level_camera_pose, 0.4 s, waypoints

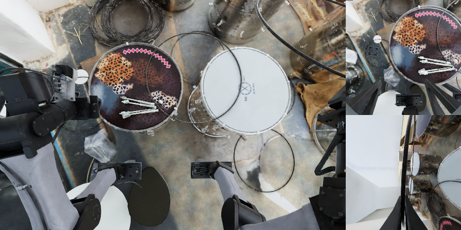R 361 250 114, 42 17 89, -1 98 -18, 7. L -267 501 126, 2 89 46, 100 -1 -1, 92. Camera 1110, 5 99 17, 100 -5 0
R590563278542517589499598482007 L433625282502589546600499499092

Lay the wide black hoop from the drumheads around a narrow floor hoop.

R608554270565503576499600498000
